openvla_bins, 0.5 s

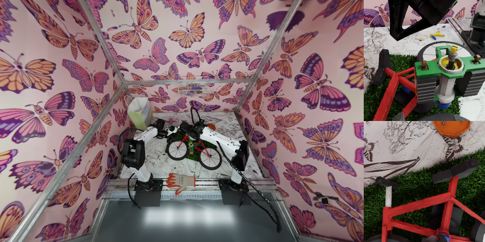R 112 100 780, 23 8 97, 87 42 -25, 9. L -18 129 783, 96 25 8, -15 76 -63, 41. Camera 883, -2 -64 -77

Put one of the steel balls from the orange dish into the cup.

113 151 88 143 115 109 15 128 128 128 128 128 128 109
